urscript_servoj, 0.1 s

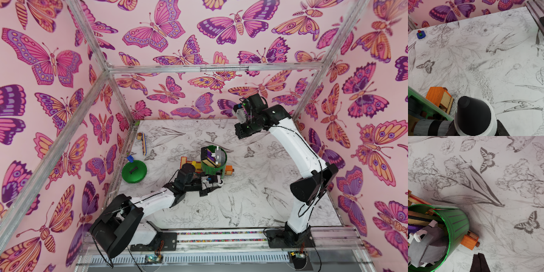R joints 27 109 124 -75 -5 4, 396 -88 274, 39 32 -86, 44 -89 -13, 0. L joints -37 78 27 23 38 33, 215 9 124, 17 -92 -36, -97 -9 -23, 31. Camera -105 73 888, 62 0 -78, -2 -100 -1
servoj([0.4756, 1.9077, 2.1635, -1.3045, -0.0943, 0.0696]) # right
rq_move(255) # right
servoj([-0.6487, 1.3694, 0.4781, 0.4017, 0.6670, 0.5750]) # left
rq_move(171) # left

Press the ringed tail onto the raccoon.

servoj([0.5894, 1.9712, 2.2467, -1.3786, 0.0979, 0.0591]) # right
rq_move(255) # left
